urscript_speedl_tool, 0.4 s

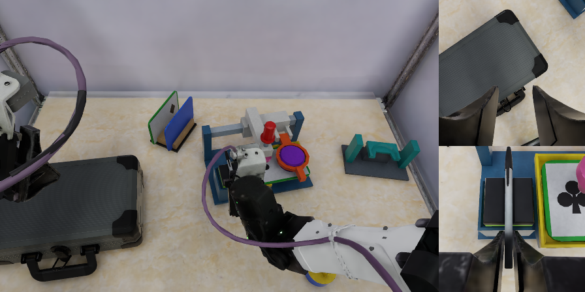R 52 629 358, -19 43 88, 98 1 21, 7. L -265 398 257, 31 64 70, 91 1 -41, 38. Camera 719, 1 79 61, 100 -2 0

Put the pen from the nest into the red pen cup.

speedl(in_tool([0.035, 0.013, -0.184, -0.02, -0.02, -0.03]), a=5) # right
rq_move(255) # right
speedl(in_tool([0.000, 0.000, 0.000, 0.00, 0.00, 0.00]), a=5) # left
rq_move(142) # left
